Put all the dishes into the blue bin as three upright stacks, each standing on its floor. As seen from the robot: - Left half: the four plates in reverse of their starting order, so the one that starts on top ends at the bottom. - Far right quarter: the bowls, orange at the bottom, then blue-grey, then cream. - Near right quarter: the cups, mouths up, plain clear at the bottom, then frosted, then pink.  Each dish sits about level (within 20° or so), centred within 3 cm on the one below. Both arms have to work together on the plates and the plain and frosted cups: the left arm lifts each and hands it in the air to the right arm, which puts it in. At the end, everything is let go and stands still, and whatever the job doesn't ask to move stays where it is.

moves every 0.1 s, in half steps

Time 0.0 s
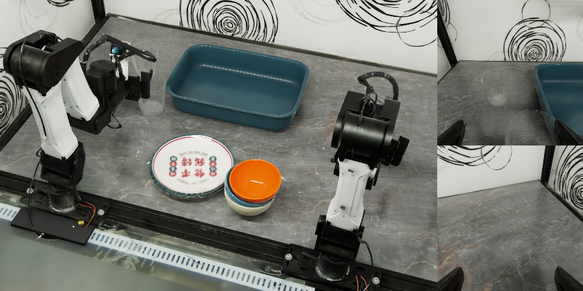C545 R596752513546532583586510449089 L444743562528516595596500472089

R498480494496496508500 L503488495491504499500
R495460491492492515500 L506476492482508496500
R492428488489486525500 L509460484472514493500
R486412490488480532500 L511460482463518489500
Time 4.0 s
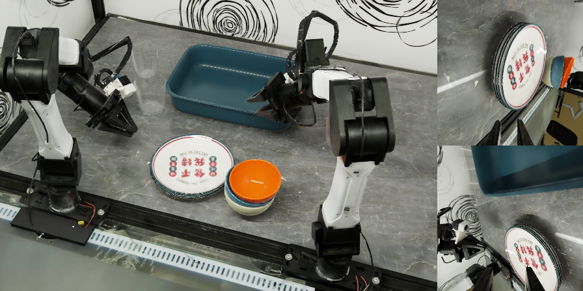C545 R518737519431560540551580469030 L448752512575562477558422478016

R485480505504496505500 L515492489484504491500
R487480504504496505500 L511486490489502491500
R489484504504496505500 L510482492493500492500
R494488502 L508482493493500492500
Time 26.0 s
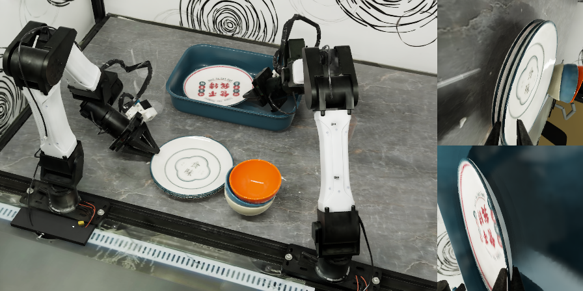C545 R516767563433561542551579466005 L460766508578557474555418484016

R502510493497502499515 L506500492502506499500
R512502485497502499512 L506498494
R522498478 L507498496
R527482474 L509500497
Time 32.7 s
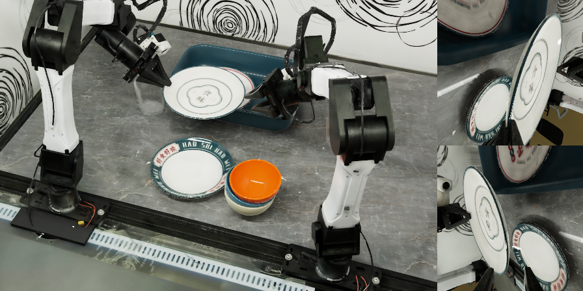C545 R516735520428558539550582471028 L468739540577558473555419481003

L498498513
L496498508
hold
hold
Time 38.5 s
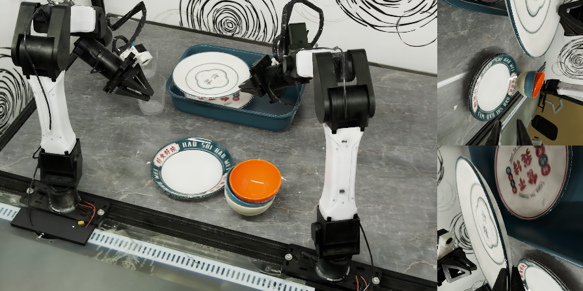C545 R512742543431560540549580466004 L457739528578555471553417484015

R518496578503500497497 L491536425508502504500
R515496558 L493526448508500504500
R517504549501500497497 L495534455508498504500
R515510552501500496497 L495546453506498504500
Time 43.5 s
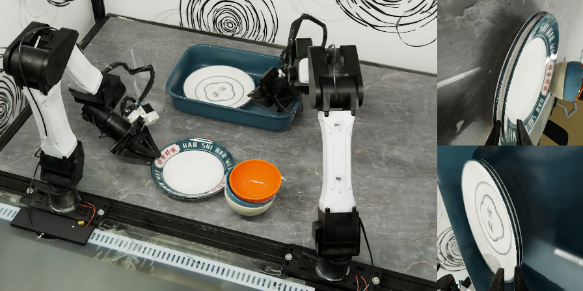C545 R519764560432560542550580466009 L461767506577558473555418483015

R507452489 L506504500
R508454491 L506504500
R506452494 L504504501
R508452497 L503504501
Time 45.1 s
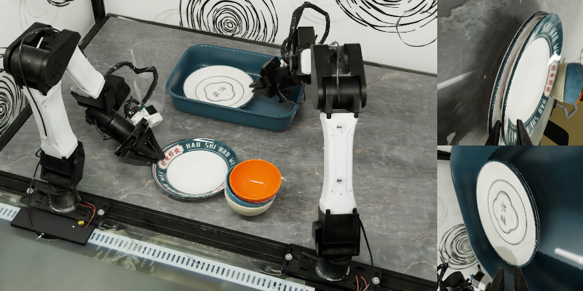C545 R520756559433561542551579466009 L463768506578557474554418483015

R500508500 L498504501
R500506500 L498504501
R500506500 L498504501
R500506500
R500506500
R500506500 L503502501
R500506500 L505502503501502502500
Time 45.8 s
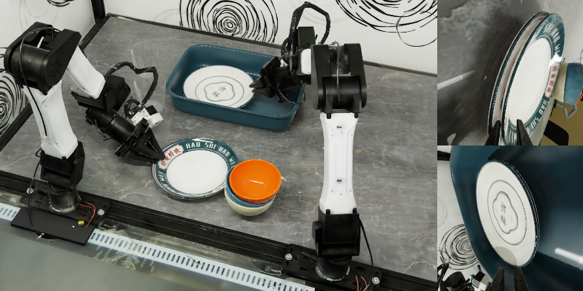C545 R520756559433561542551579465009 L463768506578557474554418482015

R500506500 L507504502
R500506500 L509504501
R499506498 L510502503
R499506498 L507502502
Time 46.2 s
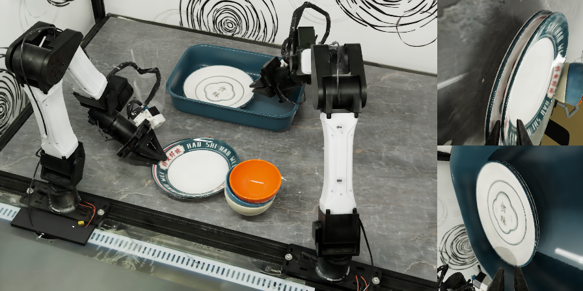C545 R520756559433561542551579465009 L465769506577557473554418482015

R499506498 L505500503
R500504500 L503500503
R499506498
R499506498
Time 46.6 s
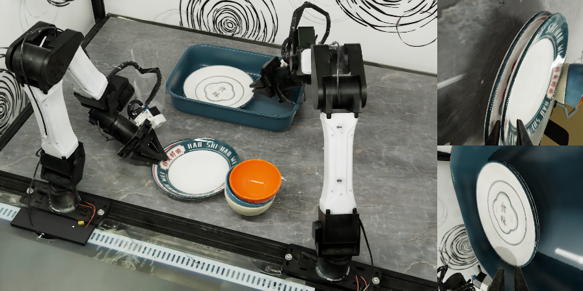C545 R520756559433561543551579466009 L465769506577557473555418482015

R499504498
R499506498
R499506498
R499506498
R499506498
R499504498
R499504498
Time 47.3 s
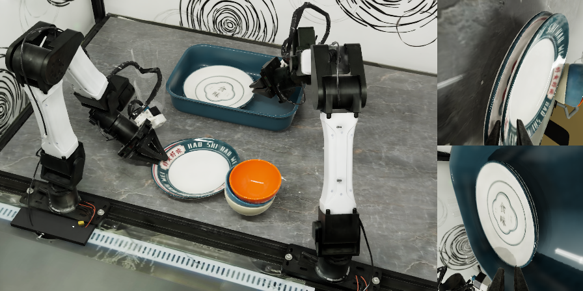C545 R520756559433561542551579465009 L465769506577557473555418482015

hold
hold
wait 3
R498472501 L501500502500500500492
R500446500500496500500 L501500502500500500492
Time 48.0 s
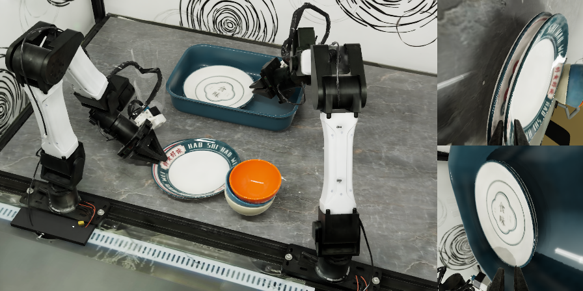C545 R520757558433562542551578464009 L465770506577559473556419482008

R497424478503496501500 L502498499499500498490
R493404462505494503500 L504494499499502496494
R493400449508494504500 L504492499
R490404432510492503509 L504494499
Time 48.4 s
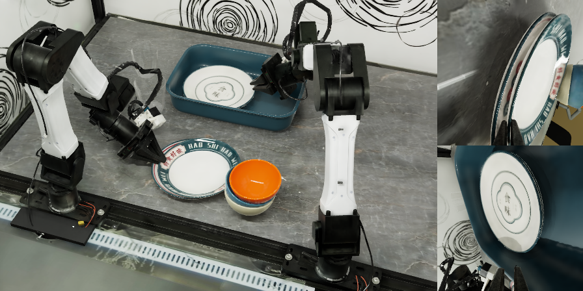C545 R520749554433562541550579464011 L465770506576559473556419482004

R487422418510492503509 L504494499
R485442412505492503506 L504494499
R485448412508494504507 L504494499
R481444413510492503506 L501494497
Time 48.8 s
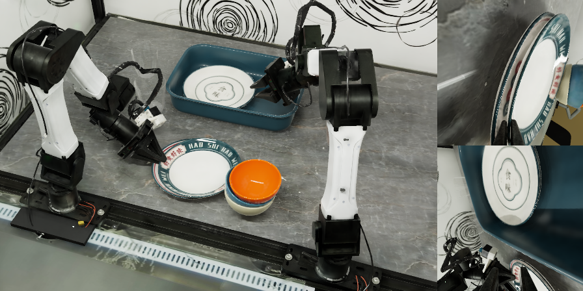C545 R520745540432562539550578464022 L465770506576559473556419482004

R480442416510492505500 L502496499
R479438420512492504505 L497490499
R478442417512492504505 L496484499
R480450429510494505500 L494484500
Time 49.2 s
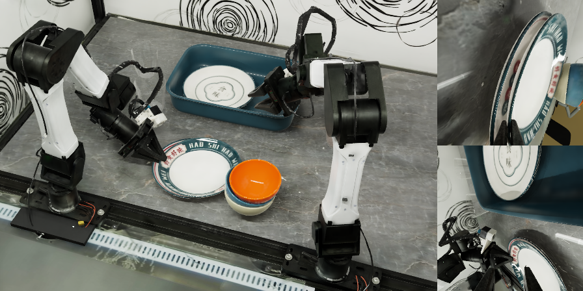C545 R519741527430561538551579467027 L465769506576558472555419481004

R483454443510494505500 L489462499
R487458456508496506500 L484442501
R490468470508498504500 L486418503
R489470480506498504500 L491408499
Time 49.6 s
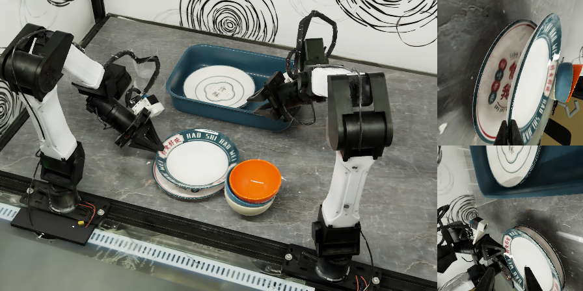C545 R518738521429559539550580468027 L464760508577559474555419479004

R489472491507498502500 L493404492
R490472495507498502500 L493434485491500499497
R490472495507498502500 L494444506492498501497
R492472494507498502500 L498450530490498501497
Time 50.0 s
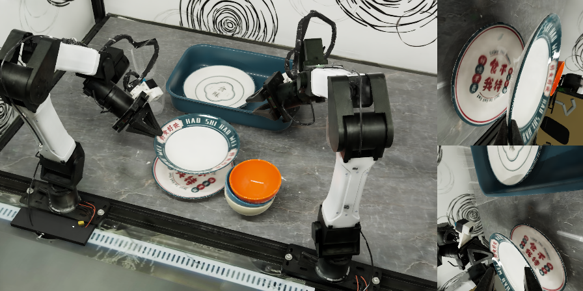C545 R517737520429559539550581468027 L464749510576559473555419480004

R494476496507498502500 L503440554493498498497
R497484499 L507452570
R497492499 L505466570
L505476570
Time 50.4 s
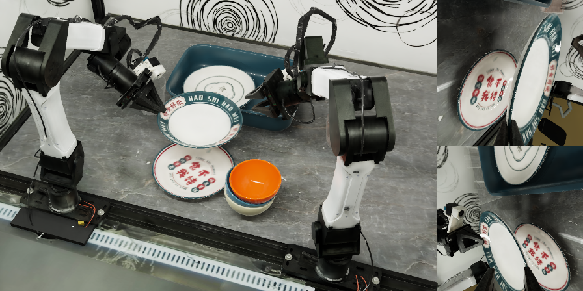C545 R517735520429558540550582471027 L465743523576559473555419481004

L503482547
L502480544
L502480537
L503480546
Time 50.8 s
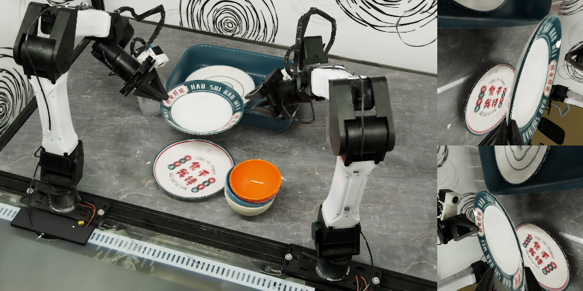C545 R516735520428557540550582471027 L466741532576559473555419480003

L501482542
L500484530
L500486519
L499488515
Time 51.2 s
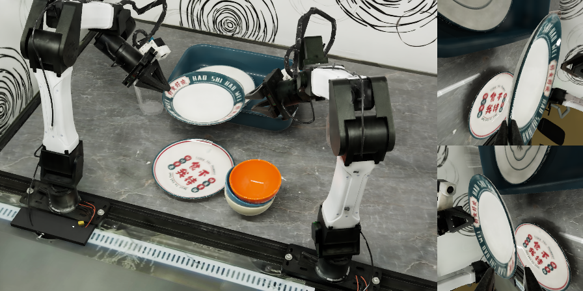C545 R516735520428557539550582471027 L467740538576559473555419480003

L498488513
L499488515
L499488515
L499488515
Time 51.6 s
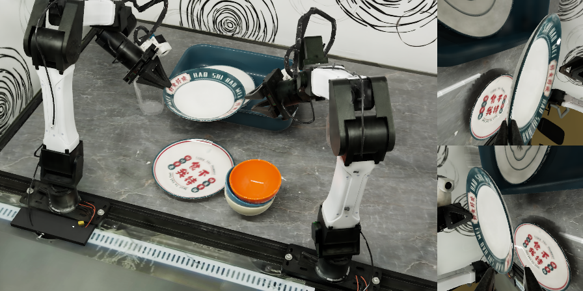C545 R516735520428557539550582471027 L468740540576559472555419480003

L498488513
L498490507
L496490501
L497490499
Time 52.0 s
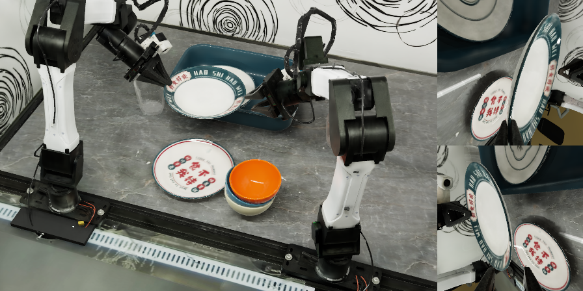C545 R516735520428557539550582471027 L468740542576559472555419480003

L497490499
L497490499
L498492501
L500494500
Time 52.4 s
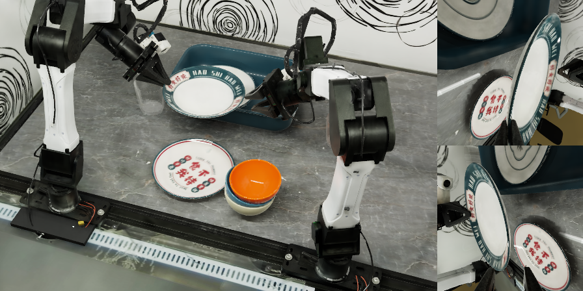C545 R516735520428557539550582471027 L467739542576558472555419481003

L500494500
L502494499
L502496499
L502496499
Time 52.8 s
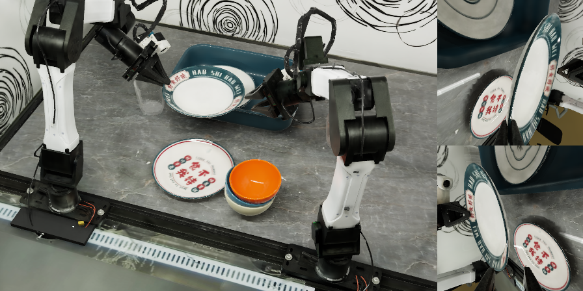C545 R516735520428557539550582471027 L467739542576558472555419482003

L502496499
L502496499
hold
hold
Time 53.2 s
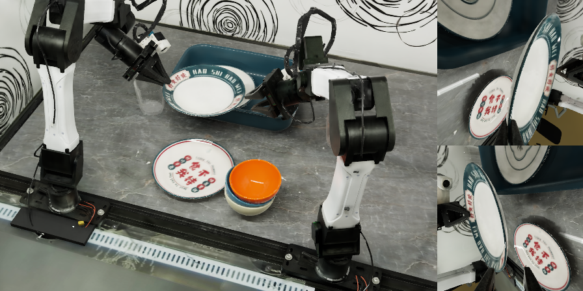C545 R516735520428557540550582471027 L467739542577557472555418482003

hold
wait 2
R487510506497500503500
R479518511495500504500
R477520514496500506500
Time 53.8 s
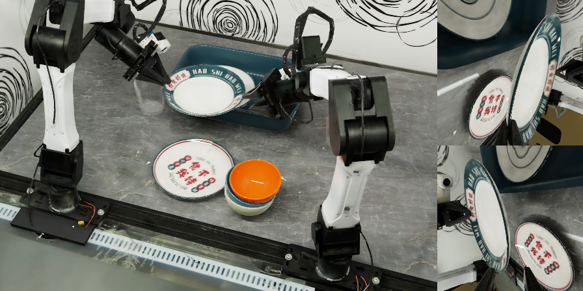C545 R514735520427557539549582471027 L467738542577557472554418482003

R479524520
R482526521
R481524519
R485522518
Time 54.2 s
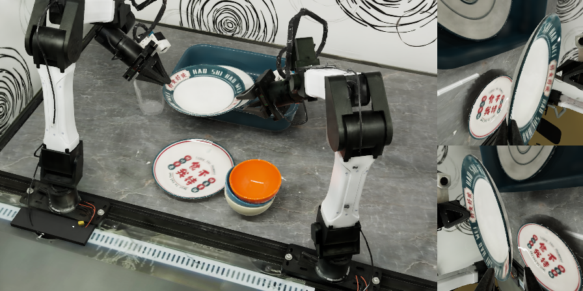C545 R511736521426556538547583470027 L467738542577557472554418482003

R487522519
R489524518
R487524519
R490524520
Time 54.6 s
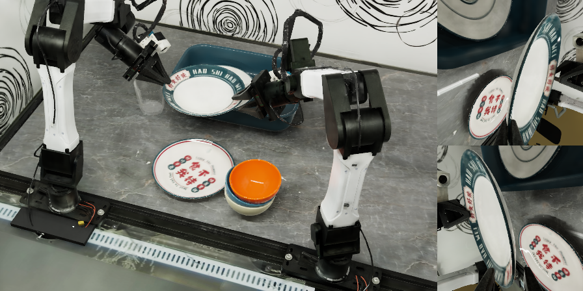C545 R509737521425555537547583470027 L467738542577557472554418482003

R496522518
R502520518501506496500
R505518515501504496500
R505518515
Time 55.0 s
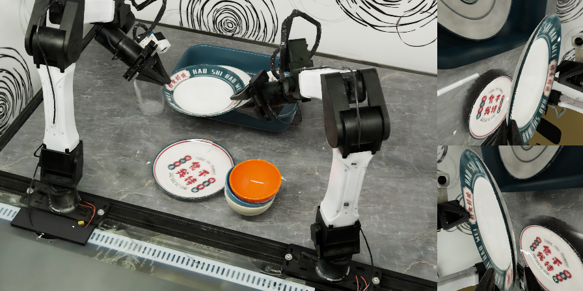C545 R508738522425555537547583470027 L467738542577557472554418482003

R504518513499504496490
R504520513499504496490
R503518509499504496484
R504510507499502498486
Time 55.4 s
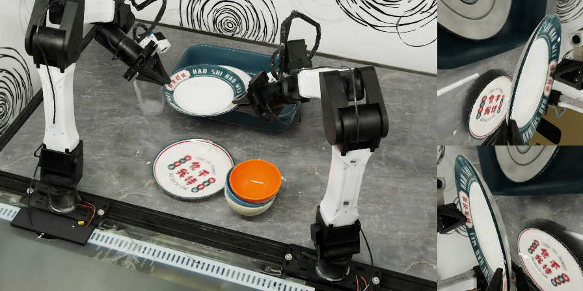C545 R508740523426556538547583469008 L467738542577557472554418482003

R501504504502502499490
R503504501
R503504501
R503504501
R503504501
R503504501
R503504501
R503504501
R502504499
R502504499
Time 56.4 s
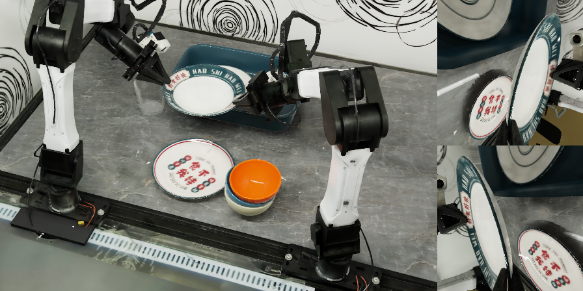C545 R508740524426556538547583470003 L467738542577557472554418482003

R502504499
R502504499
hold
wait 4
L500500500500500500514
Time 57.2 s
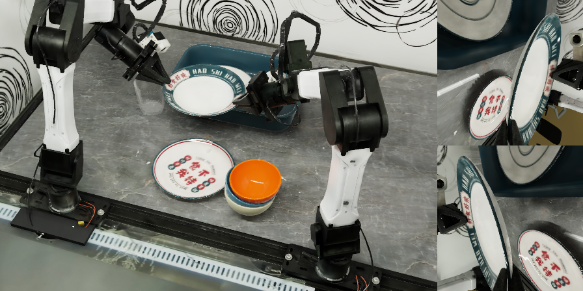C545 R508740524426556538547583471003 L467738542577557472554418482004

L500500500500500500513
L500500500500500500510
R496496495
R496496495
R496496495
R496496495
R497496497
R497496497 L479494507
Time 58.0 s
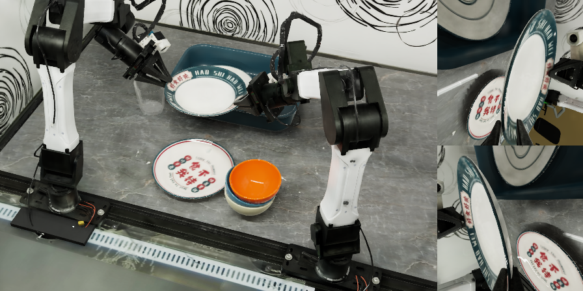C545 R509741524428557539547582469003 L467738542578557472554418482015

R497496497 L460484513
R503498520500498500497 L443484500
R509498545499500498497 L437494483
R512494574 L454518444497504505500
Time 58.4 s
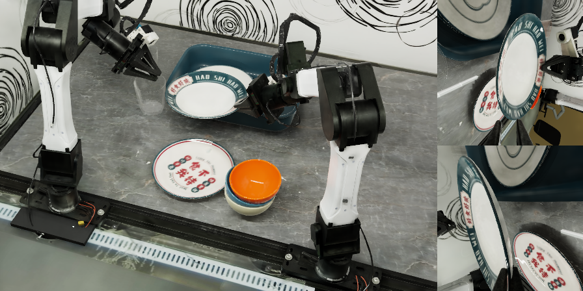C545 R509744526428559537548580465003 L460735543579556475553417482015

R518482595508502497498 L470532417497506505500
R516474598512500498498 L481542405497506505500
R516474596511500496498 L486546414502504506500
R515480594509500497498 L489550424504504505500
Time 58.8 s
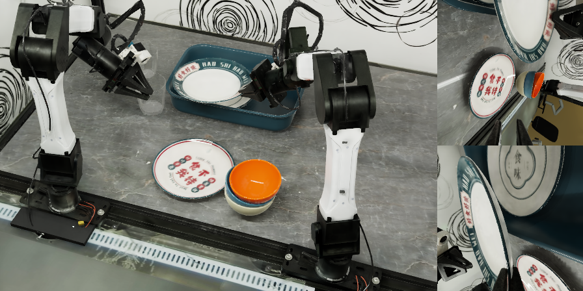C545 R512744541430560539549580465003 L457738527579555473553417484015

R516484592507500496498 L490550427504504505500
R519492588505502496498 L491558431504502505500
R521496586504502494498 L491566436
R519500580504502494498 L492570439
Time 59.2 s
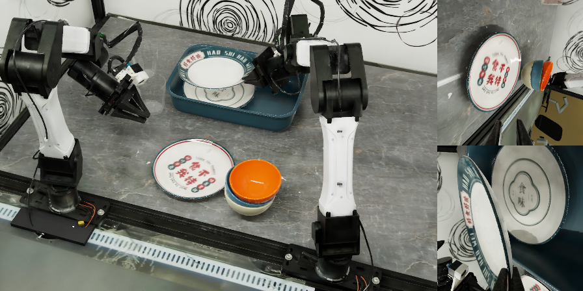C545 R515745555432561540550579464003 L455745514578556472553417482015

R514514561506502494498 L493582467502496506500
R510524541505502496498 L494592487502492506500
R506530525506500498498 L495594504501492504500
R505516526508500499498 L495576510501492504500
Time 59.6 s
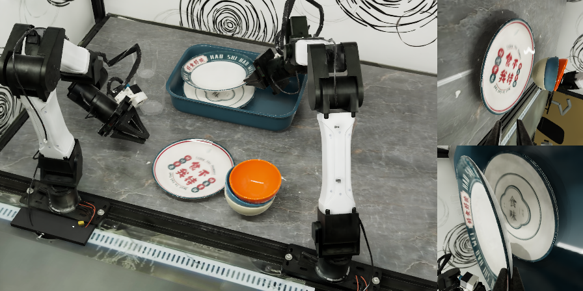C545 R516752559433564538551577461003 L455756510579556474554417484015

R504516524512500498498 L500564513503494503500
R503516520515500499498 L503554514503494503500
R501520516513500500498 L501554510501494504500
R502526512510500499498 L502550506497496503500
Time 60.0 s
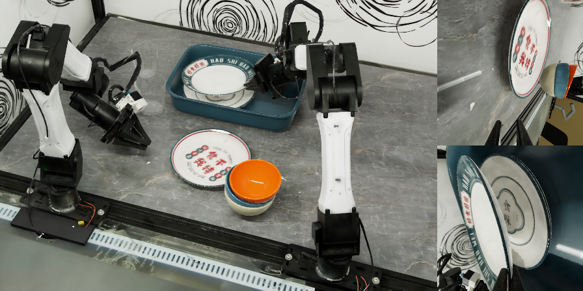C545 R516756560433563539551577462003 L455762511579557477554418483015

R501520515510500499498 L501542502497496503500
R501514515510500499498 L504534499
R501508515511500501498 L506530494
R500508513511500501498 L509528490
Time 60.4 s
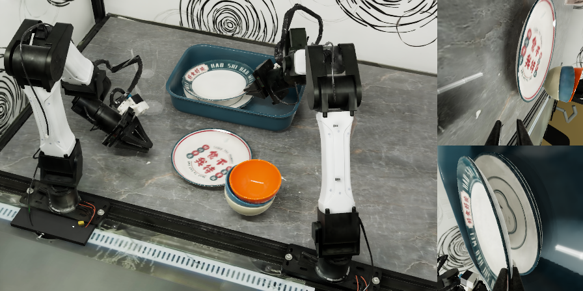C545 R517760560434563540551577462003 L456765512579557478554418482015

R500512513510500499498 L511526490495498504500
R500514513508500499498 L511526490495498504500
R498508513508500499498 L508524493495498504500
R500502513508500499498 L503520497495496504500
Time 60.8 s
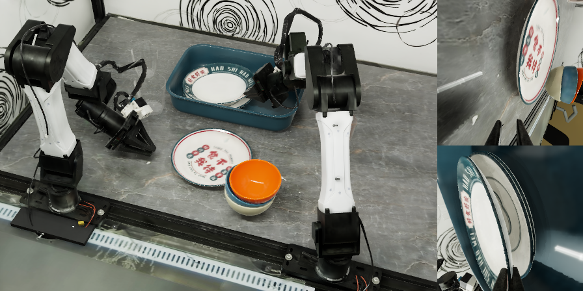C545 R517762559434563540551577462003 L458766511579557478554418483015

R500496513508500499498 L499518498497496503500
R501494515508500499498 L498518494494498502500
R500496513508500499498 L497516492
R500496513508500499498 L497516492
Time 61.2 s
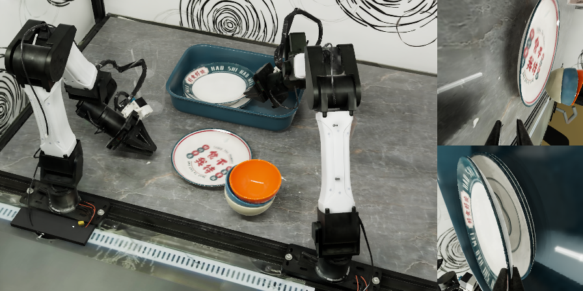C545 R517762560434563541551578463003 L458767511579557478555418484015

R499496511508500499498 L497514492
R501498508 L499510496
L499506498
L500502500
